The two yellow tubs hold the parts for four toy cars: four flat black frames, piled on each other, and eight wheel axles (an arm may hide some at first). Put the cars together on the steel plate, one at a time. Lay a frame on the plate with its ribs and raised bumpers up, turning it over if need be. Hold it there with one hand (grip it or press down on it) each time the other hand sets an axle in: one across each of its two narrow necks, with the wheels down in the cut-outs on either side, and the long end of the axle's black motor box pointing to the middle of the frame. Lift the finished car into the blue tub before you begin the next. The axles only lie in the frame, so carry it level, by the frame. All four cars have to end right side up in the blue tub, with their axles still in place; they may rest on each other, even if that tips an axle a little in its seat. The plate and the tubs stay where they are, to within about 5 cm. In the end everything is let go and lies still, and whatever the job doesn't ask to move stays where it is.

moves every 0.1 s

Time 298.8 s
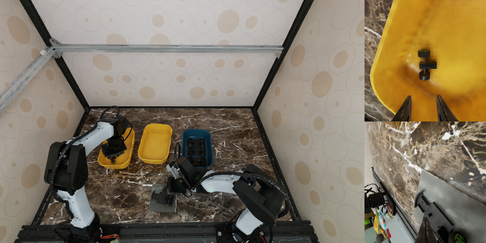C549 R479708321426567496566573518000 L414701362470595497579526556033

R496496497501497505500 L497503509504500500500
R496496497501497505500 L498500507504500500500
R496496497501497505500 L498499505
R496496497501497505500 L498498504
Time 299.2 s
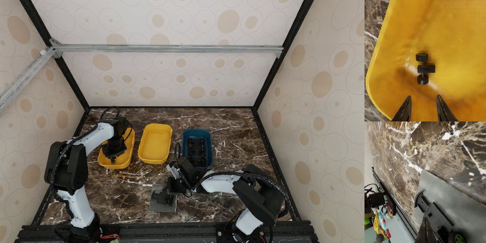C549 R479708321426567496566573519000 L414703363470595499579525556033

R496496497501497505500 L498497504
R496496497501497505500 L499497505
R497497498501497505500 L499497504
R497498499501498504500 L498497504
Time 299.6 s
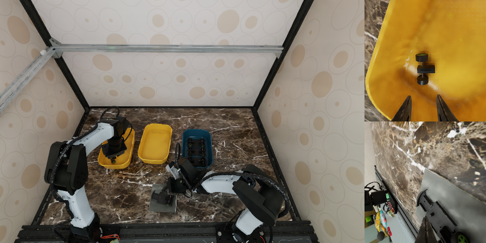C549 R479707321424565495563575520000 L414703363470595499579525556033

R498498500 L499497504
L498497504
L498497504
L498497504
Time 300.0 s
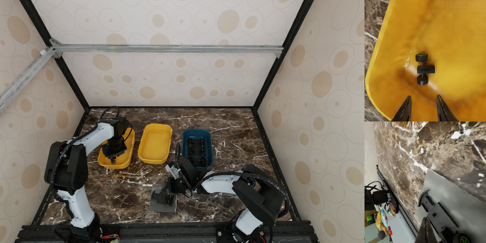C549 R478707321423564495562576521000 L414703363470595499579525556033

L499497504
L499497504
L499497503
L499497503
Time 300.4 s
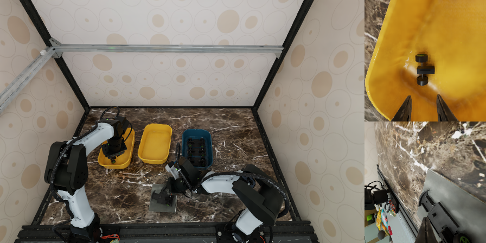C549 R478707321423563495561576521000 L414703364470595499579525556033

L499497503
L499497503
L499497503
L499497503
L499497503
L499497503
L499497502
L500497502
L500497502
L500497502
L500499501
L500500501
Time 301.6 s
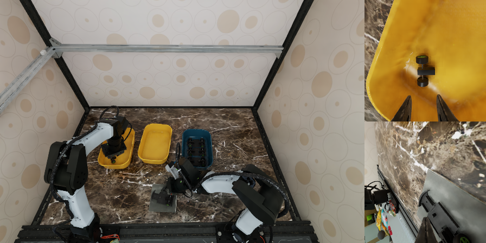C549 R478707321423563495561576521000 L413703364470595500579525556033

L498504500
L497508498
L496512496
L496514497500499500500
